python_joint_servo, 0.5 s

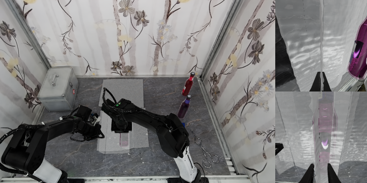R joints 52 118 101 -68 1 51, 250 25 91, 4 4 -100, 2 -100 -4, 24. L joints -15 92 43 -28 33 -23, 248 143 27, 3 -56 -82, 3 -82 57, 3. Camera -120 -48 891, 63 -1 -78, -1 -100 1
right.servo_j([0.913, 2.063, 1.758, -1.191, 0.010, 0.899])
right.gripper.move(0.024)
left.servo_j([-0.263, 1.613, 0.753, -0.487, 0.575, -0.403])
left.gripper.move(0.003)

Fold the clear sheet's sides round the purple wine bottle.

right.servo_j([0.971, 2.240, 2.003, -1.322, -0.003, 0.965])
right.gripper.move(0.046)
left.servo_j([-0.158, 1.653, 0.672, -0.383, 0.793, -0.295])
left.gripper.move(0.000)
